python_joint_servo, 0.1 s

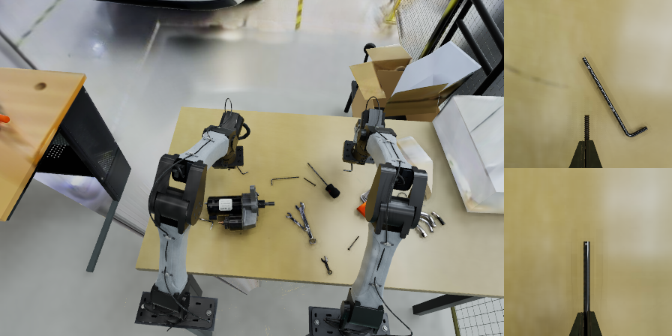R joints -6 130 103 -42 0 -1, 522 -281 55, 37 -3 -93, -9 -100 0, 5. L joints -12 121 91 -42 -5 -18, 464 144 54, 31 2 -95, 11 -99 1, 3. Camera -109 30 918, 54 3 -84, 8 -100 1
right.servo_j([-0.100, 2.265, 1.802, -0.730, -0.009, -0.012])
right.gripper.move(0.005)
left.servo_j([-0.211, 2.118, 1.581, -0.727, -0.088, -0.311])
left.gripper.move(0.003)

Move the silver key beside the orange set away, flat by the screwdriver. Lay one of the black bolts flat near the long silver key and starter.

right.servo_j([-0.091, 2.346, 1.794, -0.673, 0.007, 0.040])
right.gripper.move(0.000)
left.servo_j([-0.148, 2.067, 1.502, -0.726, -0.198, -0.636])
left.gripper.move(0.000)
